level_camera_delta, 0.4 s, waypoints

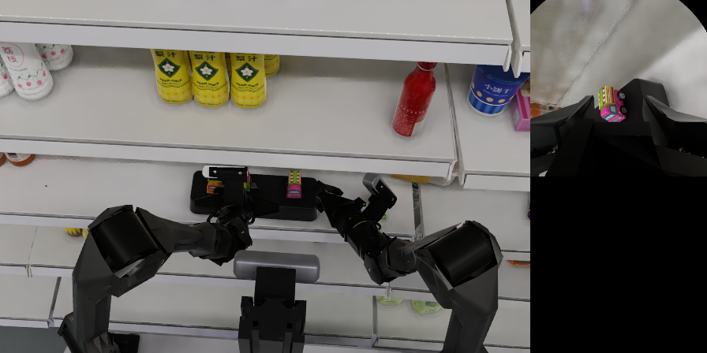R 118 1146 583, -40 44 81, 57 80 -16, 47. L -48 1162 604, 7 62 78, -100 3 6, 40. Camera 1248, 0 88 48, 100 0 0

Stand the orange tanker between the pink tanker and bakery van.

R581530459492478424501 L449487432498521503505
